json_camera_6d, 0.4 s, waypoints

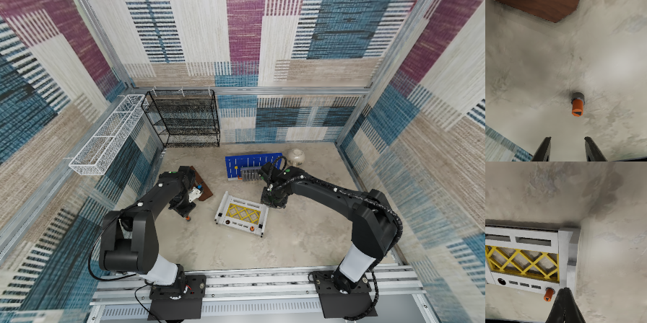R 114 194 751, -17 58 79, 94 33 -4, 0. L -265 228 753, -20 67 71, 81 52 -27, 35. Camera 799, -1 -63 -77
{"right": {"position": [0.114, 0.194, 0.751], "rotation": [0.282, -0.742, 0.608, 0.944, 0.327, -0.037], "gripper": 0.000}, "left": {"position": [-0.265, 0.228, 0.753], "rotation": [0.549, -0.529, 0.647, 0.812, 0.519, -0.265], "gripper": 0.035}}

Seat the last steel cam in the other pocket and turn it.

{"right": {"position": [0.114, 0.194, 0.751], "rotation": [0.280, -0.744, 0.607, 0.945, 0.326, -0.036], "gripper": 0.000}, "left": {"position": [-0.256, 0.231, 0.753], "rotation": [0.659, -0.481, 0.578, 0.747, 0.507, -0.430], "gripper": 0.036}}
